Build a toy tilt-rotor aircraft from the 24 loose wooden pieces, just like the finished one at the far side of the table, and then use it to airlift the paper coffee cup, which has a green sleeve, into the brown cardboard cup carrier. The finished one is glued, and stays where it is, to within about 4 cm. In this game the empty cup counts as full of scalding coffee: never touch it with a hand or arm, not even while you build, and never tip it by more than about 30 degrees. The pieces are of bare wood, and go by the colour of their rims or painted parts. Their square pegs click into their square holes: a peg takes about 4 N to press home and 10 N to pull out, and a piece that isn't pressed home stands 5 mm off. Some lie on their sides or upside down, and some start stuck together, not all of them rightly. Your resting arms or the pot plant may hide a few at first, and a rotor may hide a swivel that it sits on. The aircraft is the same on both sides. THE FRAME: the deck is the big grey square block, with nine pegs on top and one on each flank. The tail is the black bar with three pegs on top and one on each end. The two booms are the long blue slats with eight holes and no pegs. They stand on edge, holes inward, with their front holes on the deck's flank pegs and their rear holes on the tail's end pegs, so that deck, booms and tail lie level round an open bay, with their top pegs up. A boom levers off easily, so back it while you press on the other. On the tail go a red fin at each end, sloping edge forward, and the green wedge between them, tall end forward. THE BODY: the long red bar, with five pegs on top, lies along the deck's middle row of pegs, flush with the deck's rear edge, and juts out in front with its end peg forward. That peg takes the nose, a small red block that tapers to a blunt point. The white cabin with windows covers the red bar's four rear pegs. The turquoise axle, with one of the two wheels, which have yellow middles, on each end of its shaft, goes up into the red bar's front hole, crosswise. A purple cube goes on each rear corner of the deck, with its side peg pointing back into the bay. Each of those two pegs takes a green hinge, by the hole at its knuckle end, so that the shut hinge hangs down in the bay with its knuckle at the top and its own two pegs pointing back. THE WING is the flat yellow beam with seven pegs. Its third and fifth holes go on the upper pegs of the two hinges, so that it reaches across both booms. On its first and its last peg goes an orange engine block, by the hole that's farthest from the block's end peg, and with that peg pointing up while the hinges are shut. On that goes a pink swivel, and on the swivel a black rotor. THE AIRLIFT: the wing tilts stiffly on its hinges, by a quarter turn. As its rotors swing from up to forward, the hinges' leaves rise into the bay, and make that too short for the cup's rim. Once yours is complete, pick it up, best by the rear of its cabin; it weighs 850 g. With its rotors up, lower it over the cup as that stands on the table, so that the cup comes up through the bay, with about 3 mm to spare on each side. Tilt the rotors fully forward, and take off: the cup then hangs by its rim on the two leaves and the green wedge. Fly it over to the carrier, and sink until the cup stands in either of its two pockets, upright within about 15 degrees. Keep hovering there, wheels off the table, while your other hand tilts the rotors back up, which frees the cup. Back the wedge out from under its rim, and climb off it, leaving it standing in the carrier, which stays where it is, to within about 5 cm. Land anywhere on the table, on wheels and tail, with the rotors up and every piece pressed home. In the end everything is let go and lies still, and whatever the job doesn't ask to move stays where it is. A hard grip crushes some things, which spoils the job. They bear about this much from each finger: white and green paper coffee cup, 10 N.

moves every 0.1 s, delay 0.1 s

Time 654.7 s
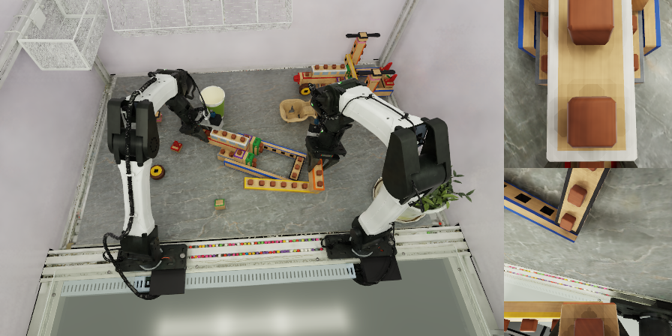C562 R543682345474591467595530506031 L461701386547586481463499407031

R480491537523488521490
R480491538524488521490
R481490538525488520490
R481489539526488520490
R482489538527488519490
